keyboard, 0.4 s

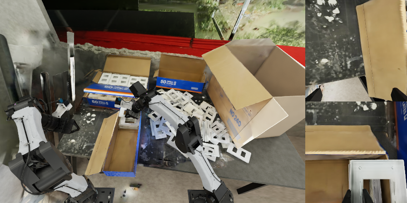R -126 710 492, -60 80 5, 8 0 100, 16. L -380 646 368, 27 91 31, 95 -21 -22, 88. Camera 841, 2 76 64, 100 -3 0

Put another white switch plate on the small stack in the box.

R> f1 s1 x16 L> f1 s1
